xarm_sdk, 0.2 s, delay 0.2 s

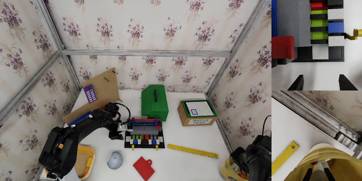R 162 -484 134, 20 -28 -94, -83 -55 -1, 15. L 309 123 78, 2 -44 -90, -100 -2 -1, 53. Camera -55 17 851, 69 4 -72, 5 -100 -1
right.set_servo_cartesian([161.9, -484.2, 134.2, -179.7, -20.2, -56.5])
right.set_gripper_position(143)
left.set_servo_cartesian([308.8, 123.2, 77.5, -179.6, -26.0, -88.9])
left.set_gripper_position(497)

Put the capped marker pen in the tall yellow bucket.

right.set_servo_cartesian([159.5, -481.2, 132.7, -180.1, -19.4, -55.9])
right.set_gripper_position(0)
left.set_gripper_position(500)
